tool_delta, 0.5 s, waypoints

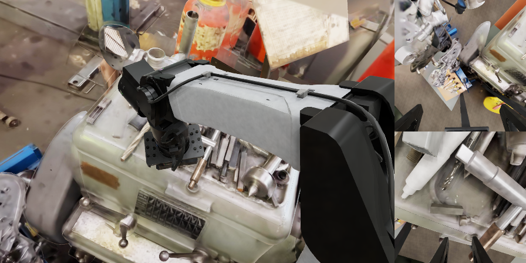R 49 501 282, 19 97 15, 96 -21 16, 30. L -328 254 110, -11 89 45, 96 -2 29, 94. Camera 558, 14 80 58, 98 -18 0

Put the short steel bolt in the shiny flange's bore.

R506505491498504502499 L500500500500500500501
